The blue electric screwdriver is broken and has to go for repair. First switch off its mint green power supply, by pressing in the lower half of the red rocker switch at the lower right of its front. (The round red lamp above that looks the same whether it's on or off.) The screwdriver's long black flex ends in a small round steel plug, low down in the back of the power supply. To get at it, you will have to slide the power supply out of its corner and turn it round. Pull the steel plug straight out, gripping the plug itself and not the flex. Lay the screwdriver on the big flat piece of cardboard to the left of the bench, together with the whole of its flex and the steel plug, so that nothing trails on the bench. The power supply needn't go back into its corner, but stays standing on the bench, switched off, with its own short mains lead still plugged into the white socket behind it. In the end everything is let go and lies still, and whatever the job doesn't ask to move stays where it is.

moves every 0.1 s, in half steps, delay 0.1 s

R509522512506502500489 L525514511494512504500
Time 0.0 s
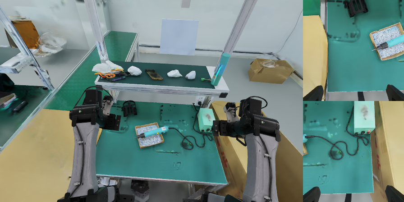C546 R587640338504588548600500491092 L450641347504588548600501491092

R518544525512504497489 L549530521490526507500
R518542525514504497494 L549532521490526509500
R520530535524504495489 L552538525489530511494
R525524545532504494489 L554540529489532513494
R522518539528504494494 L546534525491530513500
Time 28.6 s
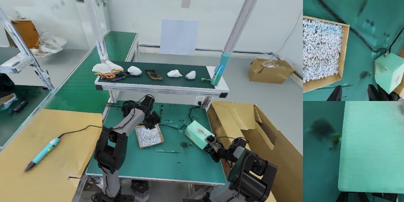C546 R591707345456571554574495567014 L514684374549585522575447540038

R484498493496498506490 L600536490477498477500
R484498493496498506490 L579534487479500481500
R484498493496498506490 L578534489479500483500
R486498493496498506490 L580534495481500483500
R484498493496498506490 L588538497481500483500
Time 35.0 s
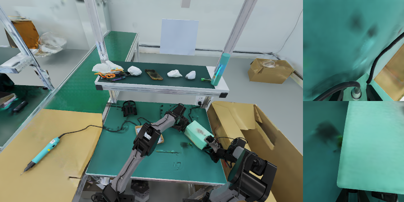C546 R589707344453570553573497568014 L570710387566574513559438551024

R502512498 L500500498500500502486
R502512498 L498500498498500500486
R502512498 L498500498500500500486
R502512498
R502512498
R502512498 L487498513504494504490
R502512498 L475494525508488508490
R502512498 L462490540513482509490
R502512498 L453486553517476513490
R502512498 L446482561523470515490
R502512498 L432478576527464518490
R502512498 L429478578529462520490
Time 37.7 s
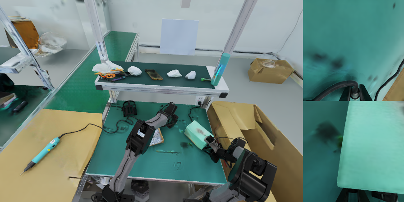C546 R589707344453570553573497568014 L546712399545580540556440557015

R502512498 L414406503530496506490
R502512498 L408404501533494508490
R502512498 L404402502533494508490
R502514498 L402406500533494508490
R502512498 L402412498531494510490
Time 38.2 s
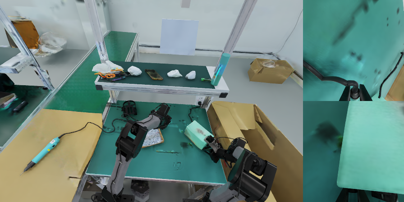C546 R589707344453570553573497568014 L532704395540578547559438553015

R502512498 L399418494531494510490
R502512498 L399418492531494510490
R502510498 L399420490529494512490
R502508498498500500514 L399418494529494514490
R500506498 L399418494529496516490
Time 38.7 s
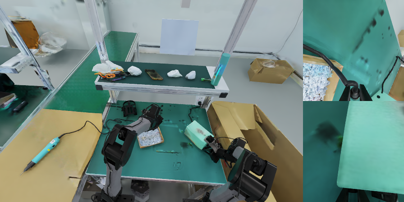C546 R588707344452570553573497568015 L515696390534576556561437549015

R502504498 L397422492527496516490
R516508505499504490495 L397422492527496520490
R520510507499506488494 L395422494525498523490
R522510505497506486500 L395424490523498525490
R526514504495506484500 L417444489517498521490
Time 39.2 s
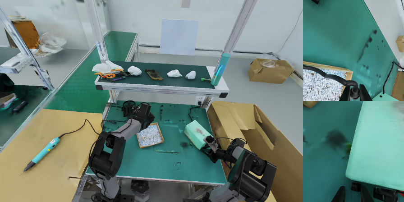C546 R585705343446566553571501570022 L500686390527571565565437542015

R530516502495508484500 L415450485514498525490
R532514500495508482500 L411452481512500529490
R534514498495508484500 L397446480510498531490
R534514498495508484500 L409448481512498527490
R540512492493508484500 L411446481512498527490
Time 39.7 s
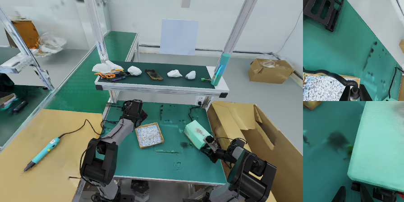C546 R584705343446565553570500571022 L486678390519570569572442539015

R545510483493510484500 L411444481512500529490
R551506477491510485500 L399438480512498531490
R555512479489512481500 L415442483512498527490
R565516480488514475500 L417436483514500527490
R569514484488516473500 L415430485514500529490
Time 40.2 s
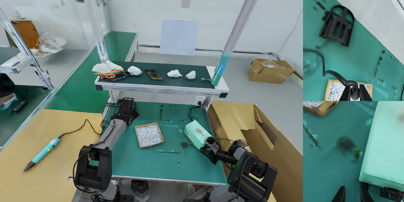C546 R582702340441561553568503573022 L473673388510569571579451537015

R573512482488518471500 L403420486516500531490
R571516486486518471500 L419420489516500527490
R565510486484524471506 L421416487518500527490
R557504487482530471506 L419416485516500529490
R555498487478536471500 L407414481516500531490
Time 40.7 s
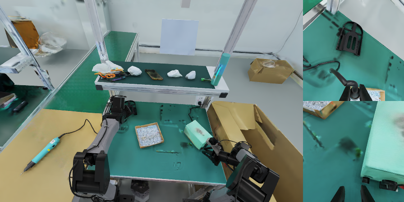C546 R583698338443560556570501571025 L459668387501568573584460536015

R555510487476536473500 L423420485516500527490
R557512489471542476506 L425418480516500529490
R551514487469546476506 L423418479514502529490
R549504487466550474500 L409412477514500533490
R558510491470548472500 L425416478516500527490
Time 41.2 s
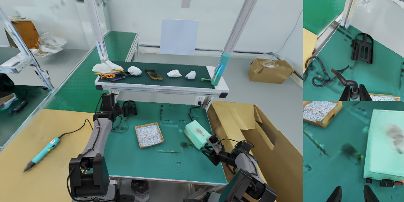C546 R580690336448561560577502564032 L445661387492566574589471536015

R564510494470552474506 L430418476514500527490
R564510494468556474506 L428418472512502529490
R562500494468558472500 L414414471512500531490
R568504498474554471500 L430420474512500527490
R574498502476558471507 L434422472510500527490
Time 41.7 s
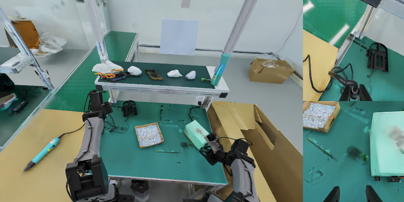C546 R575684333455566560584508554038 L429655385481564575591483538015

R576492505476562469507 L432422470508502530490
R575480508478564467500 L416418465508500534490
R583478513484560467500 L432426470508500528490
R589468519488564467506 L436432470506500528490
R587462521490568465506 L434434470504500530490
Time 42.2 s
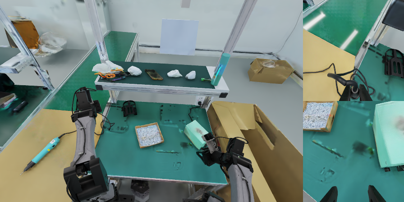C546 R570681330462573557590515541046 L416648381471560574592496540015

R581452519490570465500 L420432467502498532490
R588456523494566464500 L434442472502498528490
R598468528498560464500 L434446474500500528490
R602480532502552466500 L428454474496498528490
R600482534506546466500 L412452471496496530490
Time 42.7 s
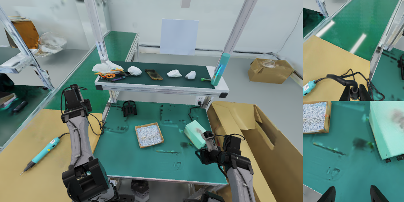C546 R568677327470579554594517528050 L403640377461556573590509542014

R596478538508542463500 L430456474498498526490
R596478538510540463500 L434454474498498528490
R590478537510536463500 L430450474496498530490
R582484533510530465500 L416444473496496532490
R572490530508526469500 L430450474498496528490
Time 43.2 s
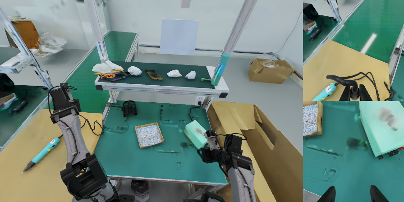C546 R572676328477580556597514520050 L389636374451553569587523544014

R560492525506520472500 L430452472498496528490
R549494517505514476500 L428448472498496530490
R539496512503510480500 L412440469498496534490
R530500506501508484500 L428444474500496530490
R520500501501506488500 L430438472500496532490
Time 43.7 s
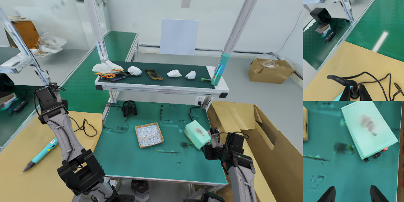C546 R578675332488580560599505512050 L375633369442551564582535546014

R512502499500502492500 L426434474498498536490
R504502498 L412426467498496540490
R500502496 L426432472500496534490
R498502496 L430432470500496534490
R496502498 L428430470498496536490
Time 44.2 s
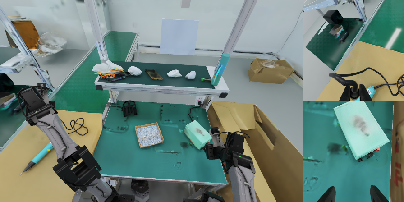C546 R580675332493580560600501510050 L362629364435547559575547545014

R496502498 L416424461498494540490
R496502498 L430432466500494536490
R496502498 L430432464498494536490
R496502498 L428428464496494536490
R496502498 L415422457494492540490
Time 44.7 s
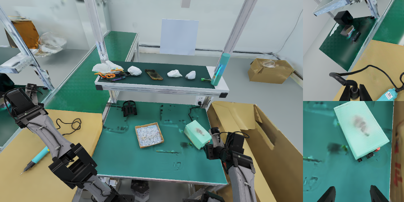C546 R580675332493580560599501510050 L349626359427542554567559545014

R498502498 L432430460496494534490
L433432458496494534490
R498502498 L431430456494494536490
R498502498 L419424449492492541490
R498502498 L435430456494492536490
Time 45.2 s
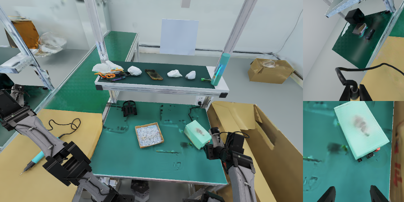C546 R580675332493580560599500510050 L335621352420536549558570543014

R498502498 L435430456494492536490
R498502498 L433428454492492537490
R498502498 L425422448492492541490
R498502498 L435430450492492537490
R498502498 L445434453494492532490
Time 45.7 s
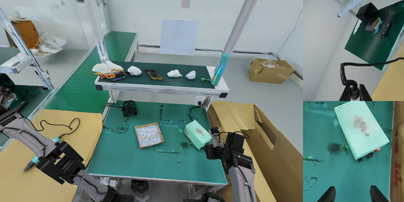C546 R580675332493580560599500511050 L322617345414528543546579540014

L456434463494494530490
L460432466496494530490
L464436464496494528490
L468442466498494526490
L472444468499494524490
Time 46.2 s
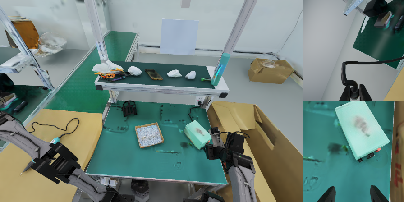C546 R580675332493580560599501511050 L314614341411523539538585536014

L476446471499496524490
L476444471501496524490
L478444471501496524490
L478442471501496524490
L484444475501496522490
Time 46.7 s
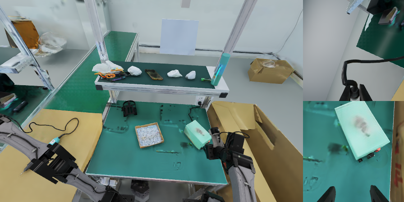C546 R580675332493580560599501511050 L310614339410521537534588534014

L489446479503498520490
L493448480503498518490
L495450482503498518490
L495452482503498516490
L495454480503498516490
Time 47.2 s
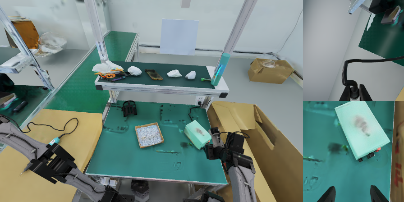C546 R580675332493580560599501511050 L309612338409519537532589533014

L495456484503498516490
L497468490503498512490
L502478498502500508490
L504486502
L504492502
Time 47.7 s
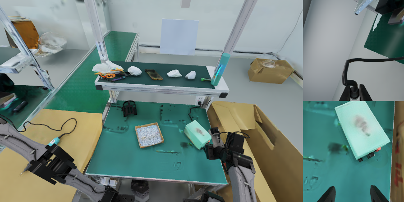C546 R580675332493580560599501511050 L308608336408513536526590535014

L506496502
L506498500
L506498500
L504500500
L504500500
L506500502
L504500500
L504500500
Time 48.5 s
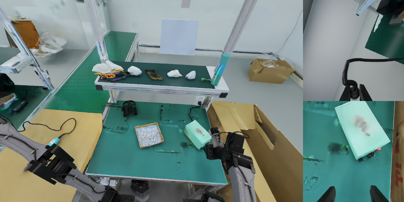C546 R580675332493580560599501511050 L307607336407512536525590535014

L506498500
L506498500
L506496500
L508486500
L508484500
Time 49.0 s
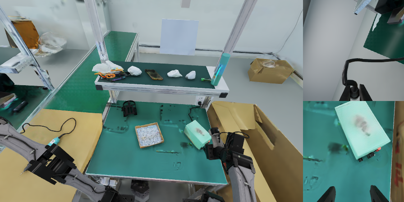C546 R580675332493580560599501511050 L307609336408514536527590535014

L506486500
L504490500
L502494502
hold
hold
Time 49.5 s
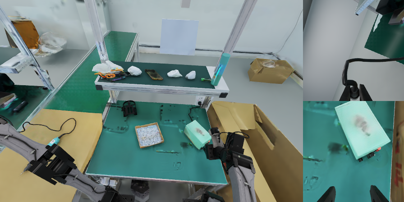C546 R580675332493580560599501511050 L308607336407512536526590535014

L498528500494502494490
L498560502487504491490
L498588502481504487490
L496576502483504489490
L494574504483504491490
L494572504482504493490
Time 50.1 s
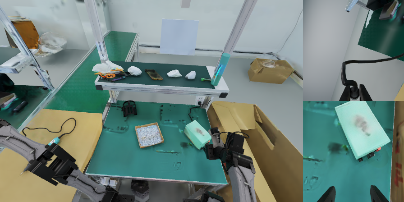C546 R580675332493580560599501511050 L308618336409521536533590528014

L494592502479506489490
L494570502483504491490
L496570504481506491490
L496576504481506491490
L496604504477506487490
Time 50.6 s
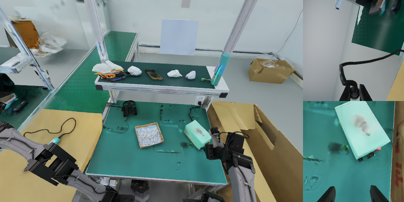C546 R580675332493580560599501511050 L308630336412530536538591519014

L496588504481506487490
L496586504481506489490
L494590504479506487490
L494618506477506481490
L494634506475506477490
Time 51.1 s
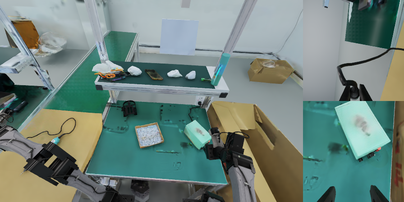C546 R580675332493580560599501511050 L308641336414537535543590509014

L492654508472506474490
L492642506477504475490
L492656508476504471490
L495670510474506467490
L497654510478504469490
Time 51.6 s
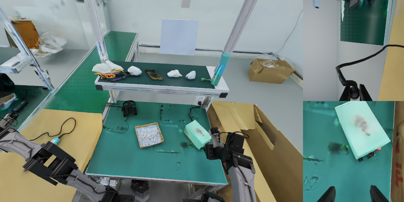C546 R580675332493580560599501511050 L308649336416543534546589501014

L501670512476506465490
L505646510480504469490
L507650512478504467490
L511664513476506463490
L511652511478504465490
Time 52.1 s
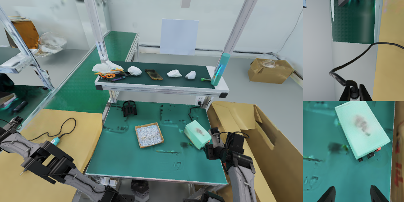C546 R580675332493580560599501511050 L307660337420550533552585495014

L511662513476506463490
L511648511478506465490
L511652513476506463490
L515662515476508461490
L517642511478506465490
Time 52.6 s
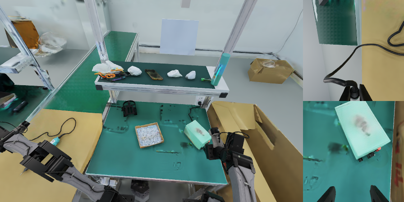C546 R580675332493580560599501511050 L307675339428562531561578487014

L521636509478506467490
L523640509478506467490
L521652511478506465490
L522642507480504467490
L524626501480504469490
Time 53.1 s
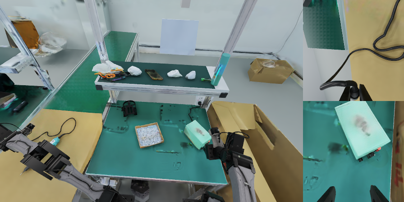C546 R580675332493580560599501511050 L307687342434570529568571481014

L526620496482504473490
L520618497485504477490
L520624497487502479490
L520634497487502479490
L520624497487502481490
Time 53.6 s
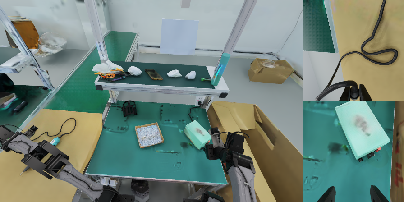C546 R580675332493580560599501511050 L308693342438573528571568479014

L520616497487502481490
L522608497487502481490
L522604497487502481490
L522604495487502481490
L522606495487502481514
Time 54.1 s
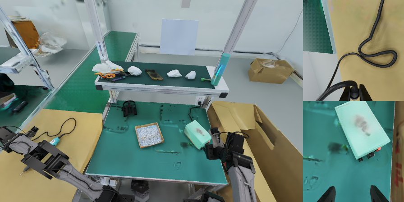C546 R580675332493580560599501511050 L308696342438574528571567479014

L522598495487502481508
L518574495489500485505
L512536495494500492500
L508506494
L504496494
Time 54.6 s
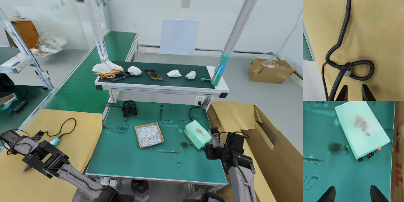C546 R580675332493580560599501511050 L310709343445579525575561474022

L502492494
L502488496500498500516
L502486496500498500516
L506458496500500500509
L510434493
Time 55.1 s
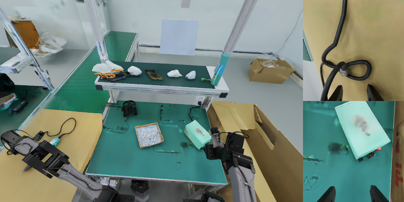C546 R580675332493580560599501511050 L311710342445580524576560474037

L517404491
L521376489
L527342486504500506506
L514352493507500512506
L519342491507500514500
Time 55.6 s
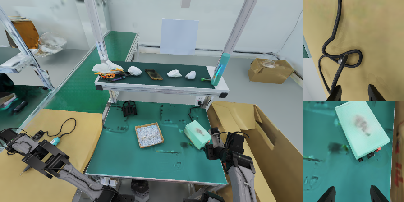C546 R580675332493580560599501511050 L316703340450584522579555472041

L531338484507500512506
L549332477504500508506
L537358484505500510509
L543352481507500510507
L547350479504500508500
